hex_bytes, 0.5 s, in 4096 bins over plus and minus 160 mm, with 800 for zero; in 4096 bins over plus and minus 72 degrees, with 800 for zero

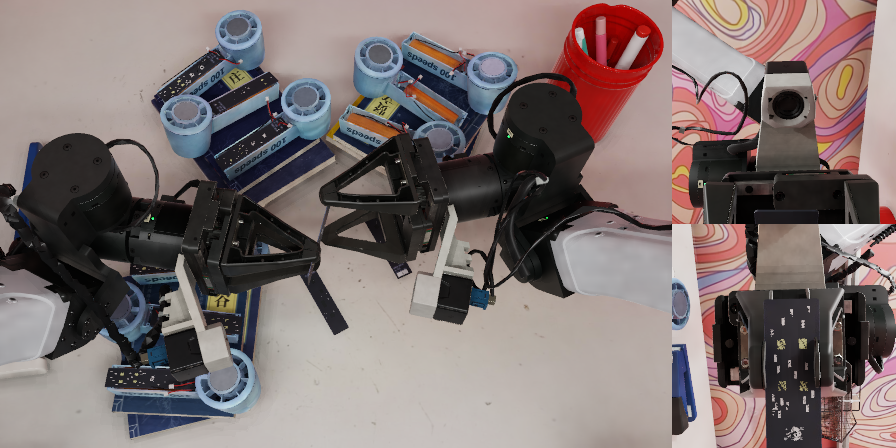R 4 504 256, -98 1 -22, -2 -100 3, 73. L -22 498 216, 99 0 -15, 0 100 -1, 19. Camera 711, 1 90 44, 100 -1 0

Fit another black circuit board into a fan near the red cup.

7FD8048018048067FCFFF7FF8047F98017FB7FFFFF
